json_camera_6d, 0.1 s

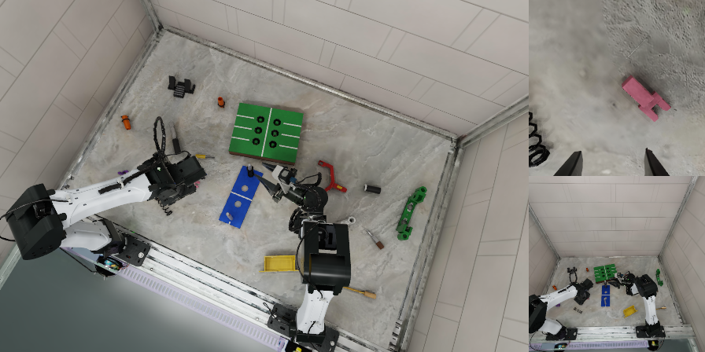R -8 -14 922, -84 -53 12, -55 81 -22, 38. L -252 43 972, -6 10 99, 88 -46 10, 42. Camera 1012, 0 -26 -97
{"right": {"position": [-0.008, -0.014, 0.922], "rotation": [-0.018, 0.256, 0.967, -0.545, 0.808, -0.224], "gripper": 0.038}, "left": {"position": [-0.252, 0.043, 0.972], "rotation": [-0.469, -0.881, 0.061, 0.881, -0.462, 0.099], "gripper": 0.042}}

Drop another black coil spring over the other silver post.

{"right": {"position": [-0.008, -0.014, 0.922], "rotation": [-0.018, 0.256, 0.967, -0.545, 0.808, -0.224], "gripper": 0.038}, "left": {"position": [-0.300, 0.059, 0.963], "rotation": [-0.572, -0.793, -0.210, 0.773, -0.607, 0.184], "gripper": 0.044}}
